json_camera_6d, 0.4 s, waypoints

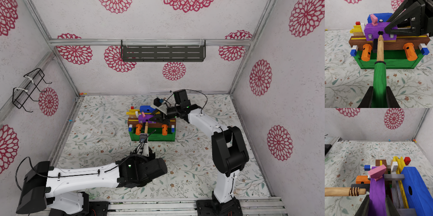R -54 47 828, -93 21 31, 3 -79 62, 22. L -81 176 737, -1 -41 91, 100 5 3, 20. Camera 881, -1 -64 -77
{"right": {"position": [-0.054, 0.047, 0.828], "rotation": [-0.372, -0.581, -0.723, 0.029, -0.786, 0.617], "gripper": 0.022}, "left": {"position": [-0.081, 0.176, 0.737], "rotation": [0.062, -0.912, -0.405, 0.998, 0.054, 0.033], "gripper": 0.020}}

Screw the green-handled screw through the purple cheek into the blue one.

{"right": {"position": [-0.054, 0.046, 0.828], "rotation": [-0.372, -0.579, -0.725, 0.029, -0.788, 0.615], "gripper": 0.000}, "left": {"position": [-0.081, 0.172, 0.738], "rotation": [0.066, -0.912, -0.404, 0.998, 0.056, 0.037], "gripper": 0.000}}
